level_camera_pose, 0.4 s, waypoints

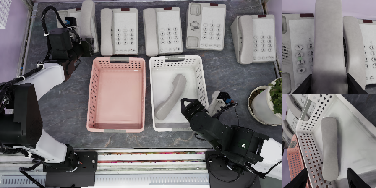R 157 683 169, -30 66 69, 59 69 -40, 66. L -237 706 454, 17 58 80, 98 -16 -9, 55. Camera 796, -1 95 30, 100 1 0
R539671292470566569559569460066 L441677364517558580598484491055

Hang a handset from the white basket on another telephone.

R541674292475567570561567458067 L419679362488555583599502514014
